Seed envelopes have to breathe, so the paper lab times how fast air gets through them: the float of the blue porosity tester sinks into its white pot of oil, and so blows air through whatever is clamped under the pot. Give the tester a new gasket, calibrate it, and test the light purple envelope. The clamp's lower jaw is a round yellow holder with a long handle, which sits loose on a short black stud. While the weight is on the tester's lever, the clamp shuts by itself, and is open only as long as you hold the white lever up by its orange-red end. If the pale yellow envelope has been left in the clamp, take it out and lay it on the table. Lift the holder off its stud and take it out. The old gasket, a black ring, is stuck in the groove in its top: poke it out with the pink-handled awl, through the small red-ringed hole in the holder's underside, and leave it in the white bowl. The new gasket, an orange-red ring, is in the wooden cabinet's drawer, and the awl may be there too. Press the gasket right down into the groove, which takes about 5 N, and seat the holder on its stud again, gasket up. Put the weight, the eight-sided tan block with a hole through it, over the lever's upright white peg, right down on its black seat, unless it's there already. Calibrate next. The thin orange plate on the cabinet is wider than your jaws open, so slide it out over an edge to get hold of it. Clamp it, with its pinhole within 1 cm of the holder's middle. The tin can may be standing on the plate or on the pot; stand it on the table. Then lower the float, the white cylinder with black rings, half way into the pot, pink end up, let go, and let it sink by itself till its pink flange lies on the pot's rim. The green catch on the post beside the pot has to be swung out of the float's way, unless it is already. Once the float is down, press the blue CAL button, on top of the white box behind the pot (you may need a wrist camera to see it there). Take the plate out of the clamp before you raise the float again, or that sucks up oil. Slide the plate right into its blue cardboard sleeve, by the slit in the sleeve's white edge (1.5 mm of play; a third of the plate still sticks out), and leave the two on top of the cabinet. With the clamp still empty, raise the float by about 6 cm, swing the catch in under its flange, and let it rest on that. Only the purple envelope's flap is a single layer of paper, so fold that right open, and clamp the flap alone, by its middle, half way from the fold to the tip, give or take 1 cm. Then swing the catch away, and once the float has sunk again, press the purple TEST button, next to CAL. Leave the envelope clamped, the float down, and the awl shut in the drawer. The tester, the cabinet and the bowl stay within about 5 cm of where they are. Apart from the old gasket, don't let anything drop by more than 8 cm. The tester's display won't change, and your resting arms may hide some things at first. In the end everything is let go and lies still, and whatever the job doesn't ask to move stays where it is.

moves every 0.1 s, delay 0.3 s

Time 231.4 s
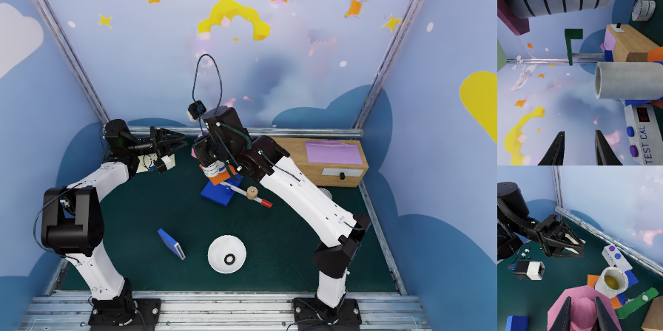C551 R471619371447548570578496562023 L453643394597501524499600498030

R504464540510498511490
R504463536512499511490
R505464531512499511490
R502464524512498511490
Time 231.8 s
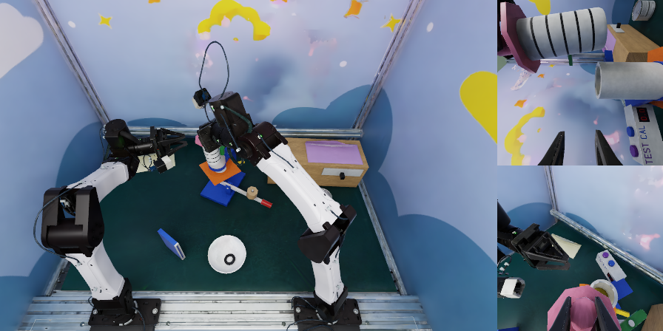C551 R472618382446548569578498562023 L453643394597501524499600498030

R498464518513498512490
R496465515514498513490
R495470512513499512490
R497467508512499511490
